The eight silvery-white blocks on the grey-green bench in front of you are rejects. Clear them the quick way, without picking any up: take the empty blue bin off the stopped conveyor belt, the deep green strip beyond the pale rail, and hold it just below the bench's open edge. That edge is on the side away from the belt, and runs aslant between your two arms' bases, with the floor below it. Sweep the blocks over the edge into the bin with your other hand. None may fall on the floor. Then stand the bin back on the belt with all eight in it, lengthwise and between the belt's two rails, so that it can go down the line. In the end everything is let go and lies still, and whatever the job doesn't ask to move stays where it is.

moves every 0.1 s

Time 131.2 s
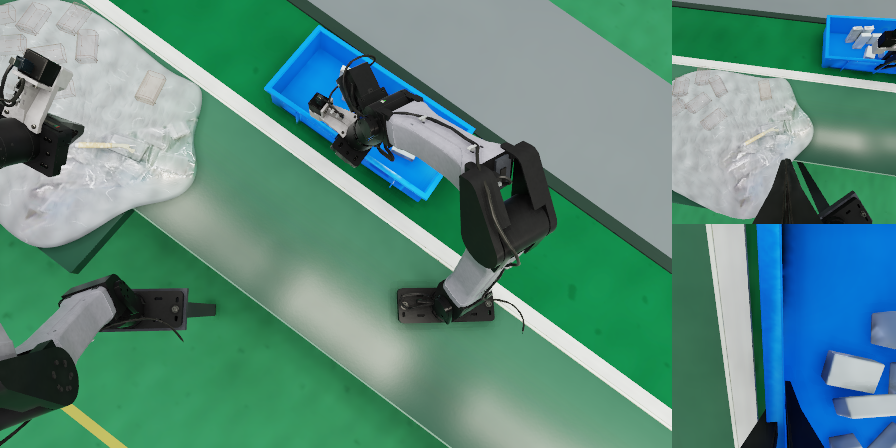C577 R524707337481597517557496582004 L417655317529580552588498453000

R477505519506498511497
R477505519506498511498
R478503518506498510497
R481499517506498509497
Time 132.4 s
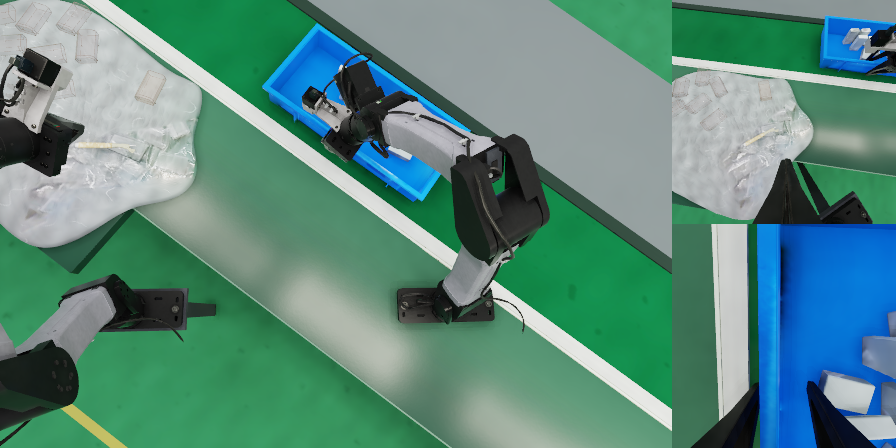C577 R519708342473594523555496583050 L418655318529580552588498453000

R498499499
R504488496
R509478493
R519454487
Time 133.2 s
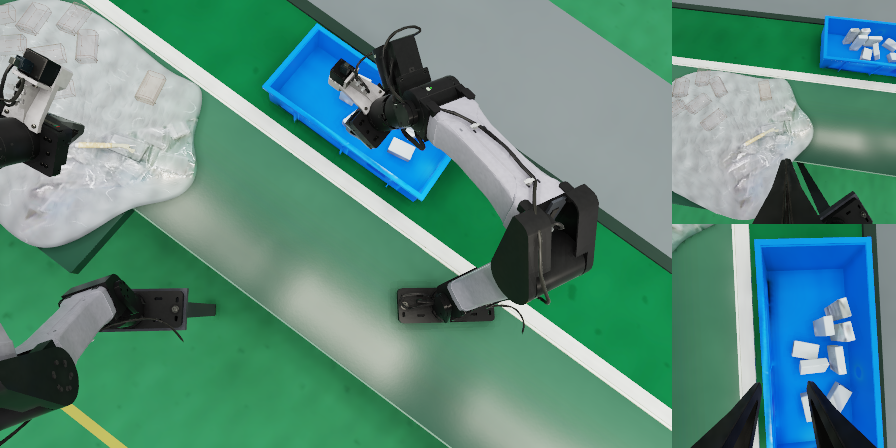C577 R531681341469590532563494577050 L418655318529580552588498453000

R575457467495519502500
R565472466493516502500
R553481466492513502500
R535491469492508502500
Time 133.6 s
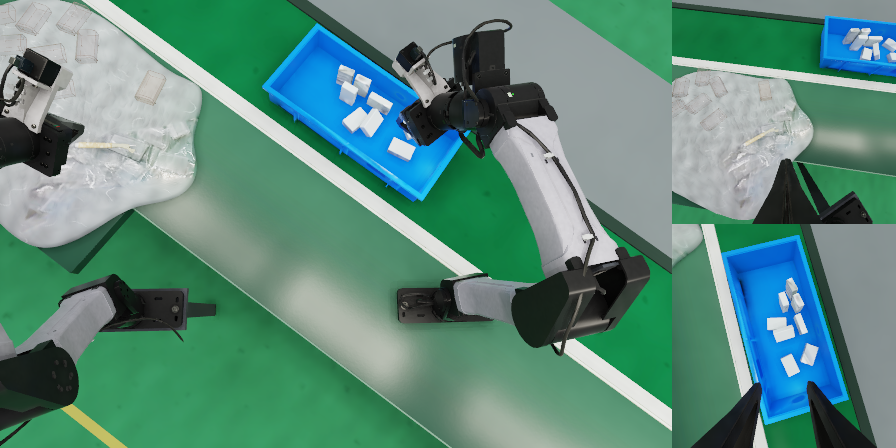C577 R551669337472588539577497563050 L418655318529580552588498453000

R523495473493505501500
R511498478494501500500
R506499481496499500500
R504498484497499499500
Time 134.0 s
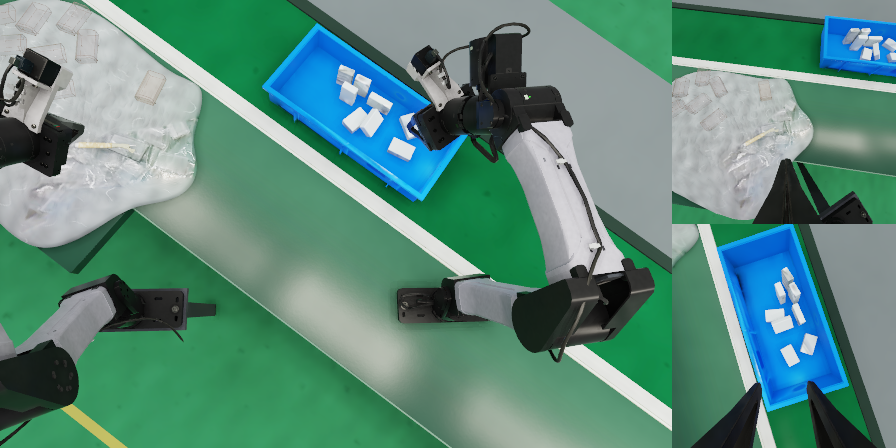C577 R554668335472589536579500561050 L418655318529580552588498453000

R504497486
R504497486
R504497486
R503498489
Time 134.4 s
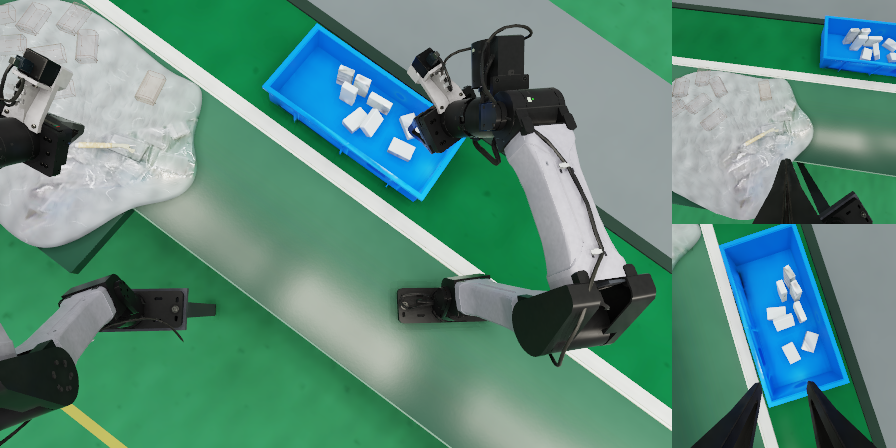C577 R554668333472589536579500561050 L418655318529580552588498453000

R503500492
R502503495
R502504497
R502504499
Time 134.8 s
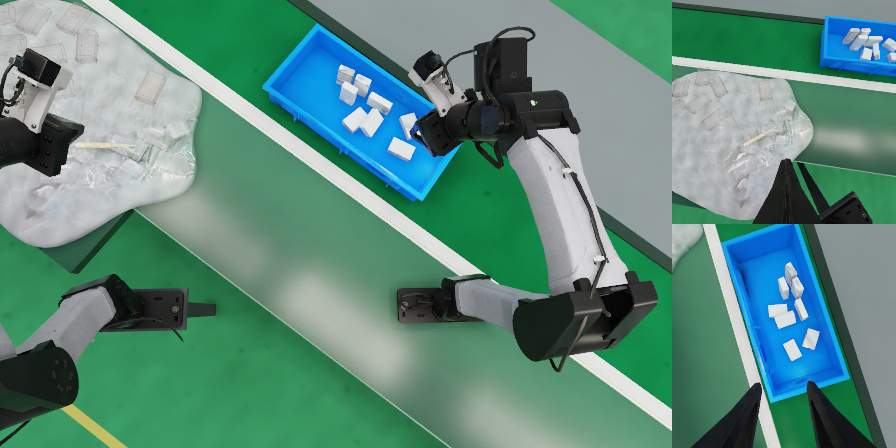C577 R555667331472590535579500562050 L418655318529580552588498453000

R501503500
R501503500
R501502500
hold
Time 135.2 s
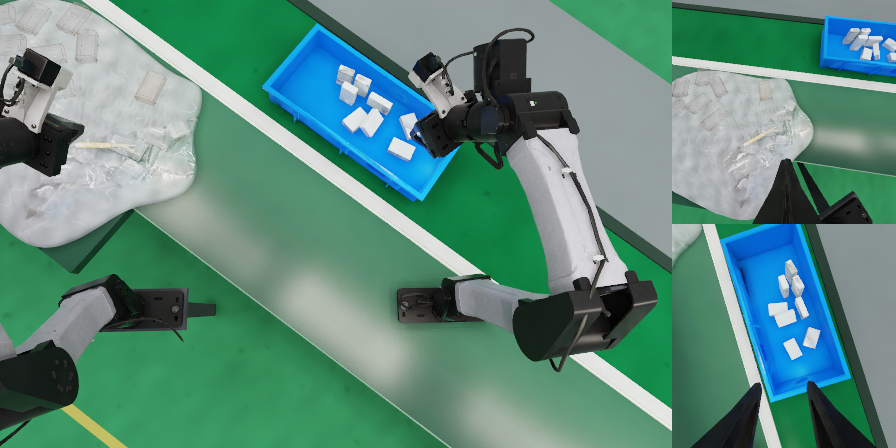C577 R555668331472590534579501561050 L418655318529580552588498453000

hold
hold
hold
hold
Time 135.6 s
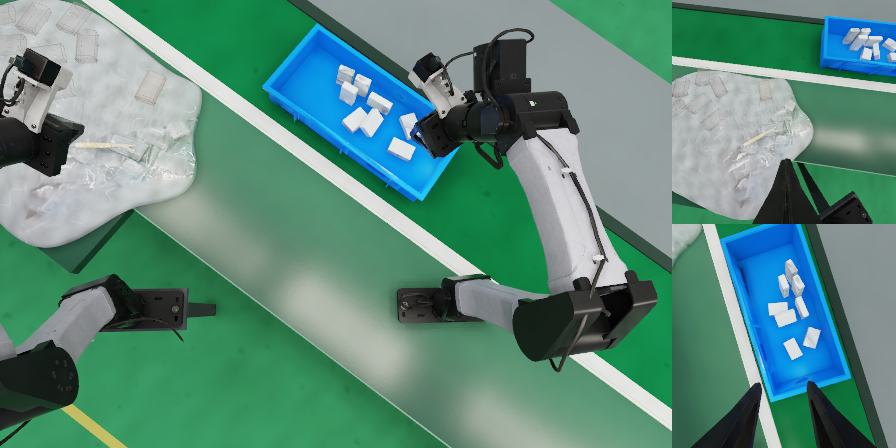C577 R555668331472590534579501561050 L418655318529580552588498453000

hold
hold
hold
hold
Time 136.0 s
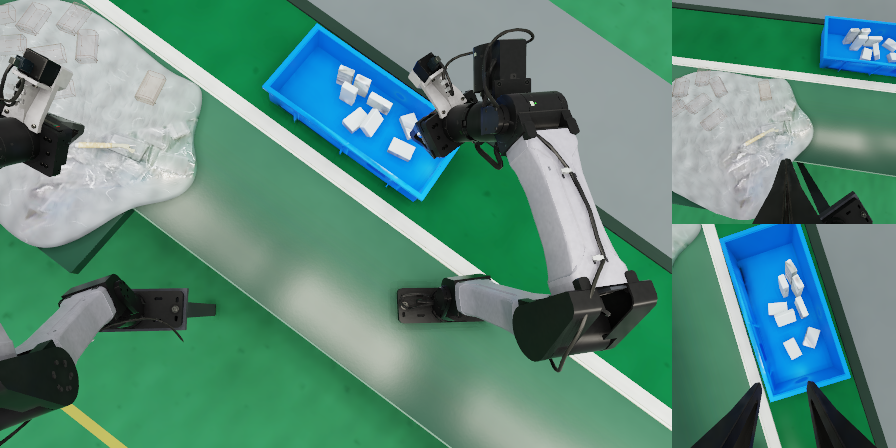C577 R555668331473590534579501561050 L418655318529580552588498453000

hold
hold
hold
hold
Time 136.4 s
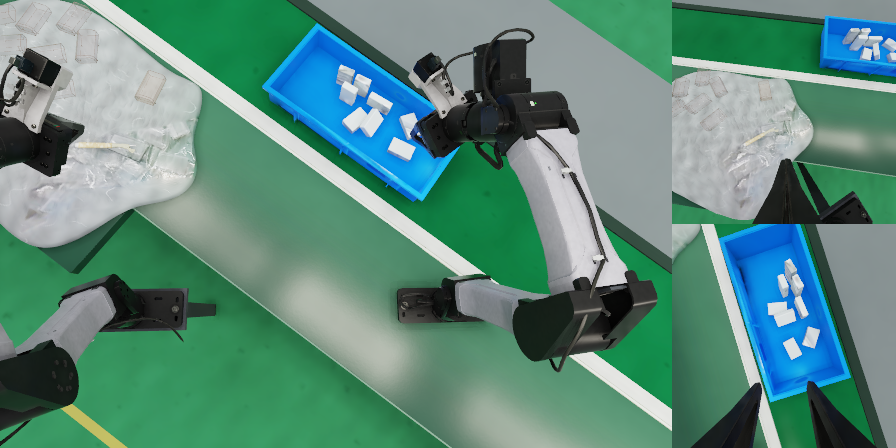C577 R555668331473590534579500561050 L418655318529580552588498453000

done
